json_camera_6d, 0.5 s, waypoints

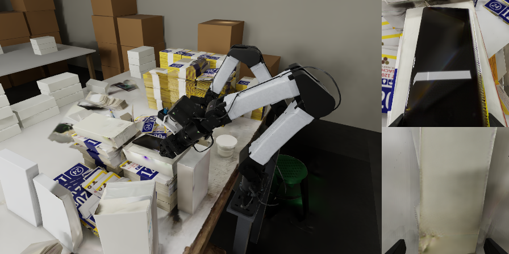R 56 46 1263, -16 78 60, 58 -42 70, 78. L -73 71 825, -56 40 72, 59 -42 69, 75. Camera 715, 0 -86 -51
{"right": {"position": [0.056, 0.046, 1.263], "rotation": [-0.797, -0.461, 0.391, 0.583, -0.416, 0.698], "gripper": 0.078}, "left": {"position": [-0.073, 0.071, 0.825], "rotation": [-0.580, -0.815, 0.001, 0.587, -0.417, 0.694], "gripper": 0.075}}

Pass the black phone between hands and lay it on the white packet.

{"right": {"position": [0.056, 0.046, 1.263], "rotation": [-0.797, -0.460, 0.391, 0.583, -0.416, 0.698], "gripper": 0.070}, "left": {"position": [-0.072, 0.072, 0.825], "rotation": [-0.586, -0.810, 0.003, 0.587, -0.421, 0.691], "gripper": 0.095}}
